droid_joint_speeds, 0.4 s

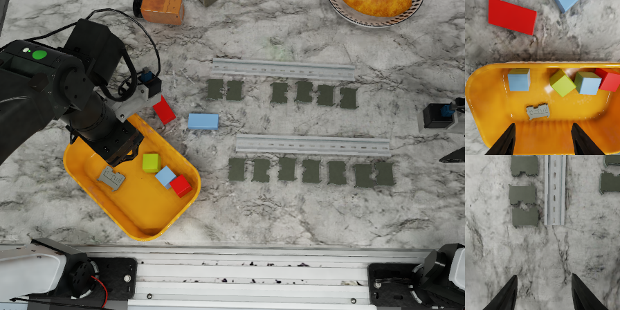R joints -22 87 60 -71 -23 -112, 228 -325 92, 2 39 -92, 100 -3 1, 53. L joints -19 81 61 -68 2 23, 221 223 103, 1 -3 -100, -67 -75 1, 57. Camera 7 -6 712, 30 6 -95, 2 -100 -5

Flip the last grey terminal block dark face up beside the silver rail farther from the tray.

[0.00, 0.00, 0.00, 0.00, 0.00, 0.00, 0.42, 0.15, -0.19, -0.14, -0.09, -0.04, -0.13, 0.37]
